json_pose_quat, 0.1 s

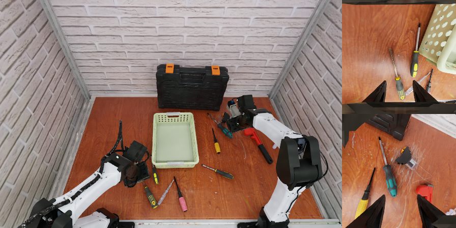R 452 -263 95, 47 0 -88, 31 -94 16, 61. L 194 189 69, 21 -17 -96, 33 -92 23, 53. Camera -129 64 891, 64 0 -77, -1 -100 0
{"right": {"position": [0.452, -0.263, 0.095], "rotation": [0.042, 0.954, 0.173, 0.241], "gripper": 0.061}, "left": {"position": [0.194, 0.189, 0.069], "rotation": [0.103, 0.975, 0.177, 0.088], "gripper": 0.053}}

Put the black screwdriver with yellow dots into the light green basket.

{"right": {"position": [0.448, -0.253, 0.084], "rotation": [0.023, 0.967, 0.231, 0.106], "gripper": 0.060}, "left": {"position": [0.153, 0.175, 0.071], "rotation": [0.026, 0.970, 0.243, 0.012]}}
